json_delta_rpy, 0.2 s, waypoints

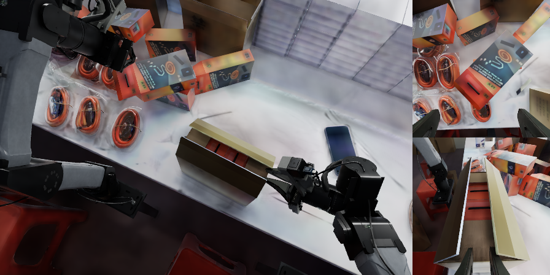R 191 -75 193, 5 92 -39, 100 -6 -2, 21. L 275 364 307, 48 0 -88, -2 -100 -1, 92. Camera 2 -2 805, 32 15 -93, 43 -90 0

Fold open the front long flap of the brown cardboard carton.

{"right": {"position": {"x": 0.3, "y": 1.4, "z": 1.9}, "rotation": {"roll": 0.1, "pitch": 0.0, "yaw": 0.1}, "grip": 0.26}, "left": {"grip": 0.98}}
